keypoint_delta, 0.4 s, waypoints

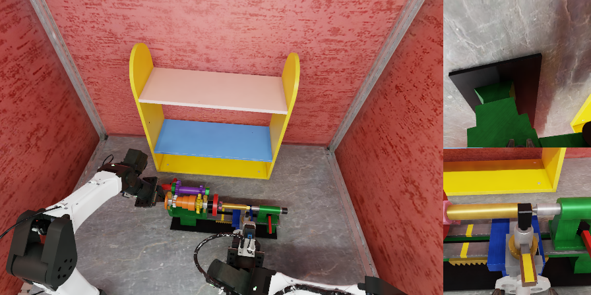R 97 734 273, 11 38 92, 99 -1 -12, 34. L -192 762 414, 45 88 16, 11 -23 97, 9. Camera 882, 2 75 66, 100 -3 0

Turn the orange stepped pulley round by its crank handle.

R500500500505500499496500500 L500497505500502493502498512
